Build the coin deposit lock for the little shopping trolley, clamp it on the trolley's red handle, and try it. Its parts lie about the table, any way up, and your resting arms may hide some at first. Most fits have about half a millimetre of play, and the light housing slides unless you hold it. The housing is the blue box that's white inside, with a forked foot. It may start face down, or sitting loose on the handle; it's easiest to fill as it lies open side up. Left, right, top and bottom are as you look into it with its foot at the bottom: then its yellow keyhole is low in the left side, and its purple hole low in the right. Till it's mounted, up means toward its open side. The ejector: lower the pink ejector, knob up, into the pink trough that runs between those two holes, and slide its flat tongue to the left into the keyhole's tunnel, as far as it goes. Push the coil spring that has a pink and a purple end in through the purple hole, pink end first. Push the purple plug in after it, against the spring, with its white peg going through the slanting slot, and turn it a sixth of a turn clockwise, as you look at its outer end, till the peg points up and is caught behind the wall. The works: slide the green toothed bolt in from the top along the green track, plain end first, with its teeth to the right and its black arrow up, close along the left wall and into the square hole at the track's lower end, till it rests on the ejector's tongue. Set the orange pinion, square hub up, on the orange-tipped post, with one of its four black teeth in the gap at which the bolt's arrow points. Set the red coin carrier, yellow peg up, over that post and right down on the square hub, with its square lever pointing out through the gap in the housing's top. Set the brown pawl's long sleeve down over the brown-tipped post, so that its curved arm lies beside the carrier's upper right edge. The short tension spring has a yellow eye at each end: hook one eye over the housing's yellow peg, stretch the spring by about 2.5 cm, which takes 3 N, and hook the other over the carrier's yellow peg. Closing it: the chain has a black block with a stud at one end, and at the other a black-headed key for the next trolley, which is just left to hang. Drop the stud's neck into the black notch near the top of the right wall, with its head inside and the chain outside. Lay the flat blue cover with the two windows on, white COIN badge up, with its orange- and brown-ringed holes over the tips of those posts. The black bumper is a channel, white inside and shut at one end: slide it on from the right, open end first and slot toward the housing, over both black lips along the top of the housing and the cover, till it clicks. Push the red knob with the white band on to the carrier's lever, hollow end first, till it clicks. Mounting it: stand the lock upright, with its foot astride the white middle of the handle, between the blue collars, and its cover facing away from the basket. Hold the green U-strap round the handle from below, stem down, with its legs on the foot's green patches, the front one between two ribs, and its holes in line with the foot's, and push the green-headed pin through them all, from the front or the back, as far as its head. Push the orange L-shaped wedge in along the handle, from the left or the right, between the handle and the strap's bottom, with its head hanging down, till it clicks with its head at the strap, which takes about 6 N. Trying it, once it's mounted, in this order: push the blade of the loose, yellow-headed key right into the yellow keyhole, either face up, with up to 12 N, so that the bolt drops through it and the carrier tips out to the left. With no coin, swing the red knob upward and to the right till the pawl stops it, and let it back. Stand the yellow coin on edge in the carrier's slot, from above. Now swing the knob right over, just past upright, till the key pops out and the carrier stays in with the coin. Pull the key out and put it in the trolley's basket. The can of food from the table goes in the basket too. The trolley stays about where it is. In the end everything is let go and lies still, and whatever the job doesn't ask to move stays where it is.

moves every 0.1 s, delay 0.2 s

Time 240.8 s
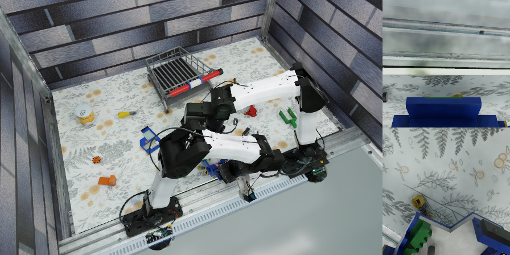C554 R512714381487599499548507587000 L527722362468589532416489447048

R501503499
R500502499
hold
hold
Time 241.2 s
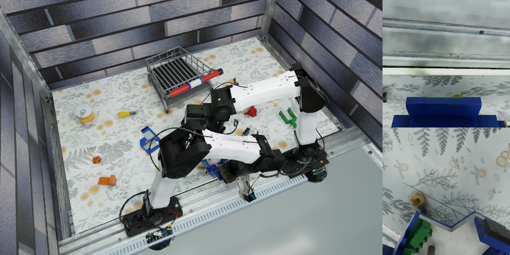C554 R513715381488599499548506588000 L527722362468589532416489447048

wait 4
R500506500500500498500
R501511500500500497500
R499514500
R497516500501500499500
R497516500
R497516500
R497516500
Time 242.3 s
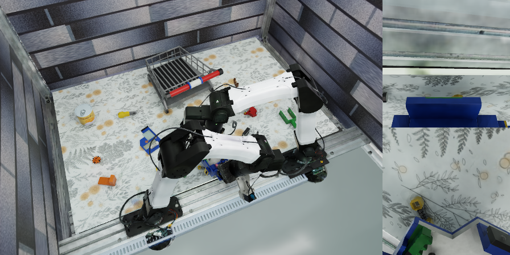C554 R512718381489599500548506588000 L527722362468589532416489447048

R497517500
R499518499500501498500
R499517499500502498500
R496510497
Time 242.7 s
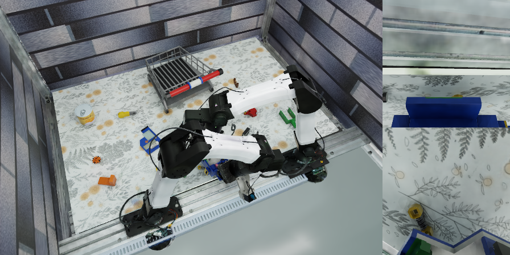C554 R511721381489599500547506588000 L527722362468589532416489447048

R493503496
R494494498499501501500
R496485502499500503500
R501484505499501502500
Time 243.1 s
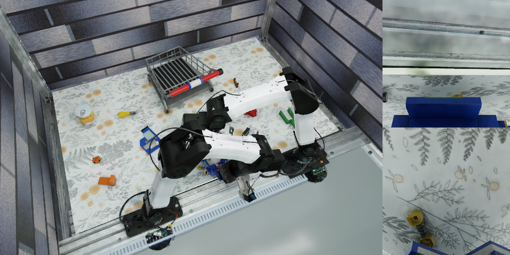C554 R510723380489599500547505588000 L527722362468589532416489447048

R503481506
R503478505
R503476504
R502476505
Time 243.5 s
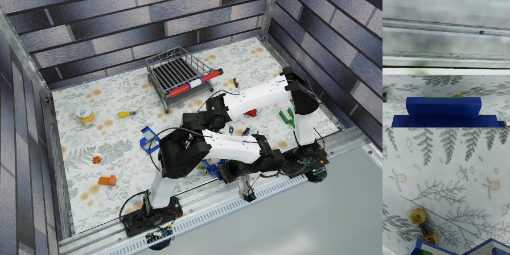C554 R511722380490599500547505588000 L527722362468589532416489447048

R502477504
R502483502
R502490500
R503494499500499501500
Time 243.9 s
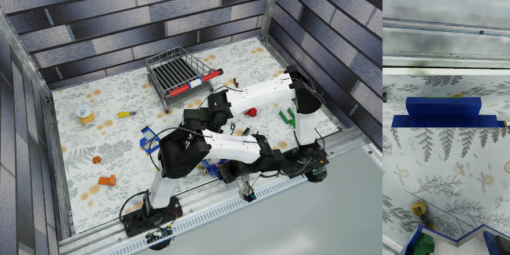C554 R511718380489599500547505588000 L527722362468589532416489447048

R503494499
R503495500
R503494501
R503495501
R503494501
R503494501
R502495501
R502497501
R502500501
